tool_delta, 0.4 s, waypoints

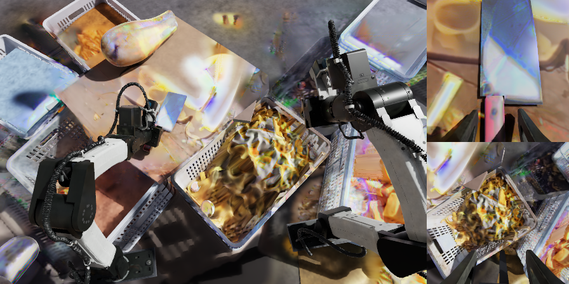R 236 596 334, -9 89 45, 98 1 19, 55. L -237 842 409, 18 80 58, 95 2 -32, 45. Camera 1227, -3 92 39, 100 3 0

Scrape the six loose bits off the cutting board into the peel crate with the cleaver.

R500500500500500500501 L484506474496492498502
